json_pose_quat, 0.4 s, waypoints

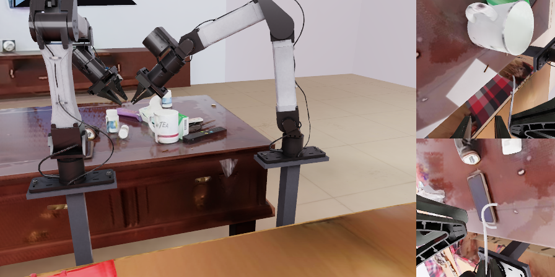R 194 126 161, 25 67 -70, -27 -64 -72, 6. L 236 162 157, -16 -64 -75, -25 -71 66, 22. Camera -889 218 424, 90 -27 -34, -29 -96 0
{"right": {"position": [0.194, 0.126, 0.161], "rotation": [0.384, -0.904, 0.175, -0.061], "gripper": 0.006}, "left": {"position": [0.236, 0.162, 0.157], "rotation": [0.353, 0.924, -0.146, -0.032], "gripper": 0.022}}

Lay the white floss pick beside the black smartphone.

{"right": {"position": [0.193, 0.126, 0.140], "rotation": [0.369, -0.913, 0.163, -0.063], "gripper": 0.001}, "left": {"position": [0.240, 0.155, 0.166], "rotation": [0.385, 0.911, -0.146, -0.028], "gripper": 0.023}}
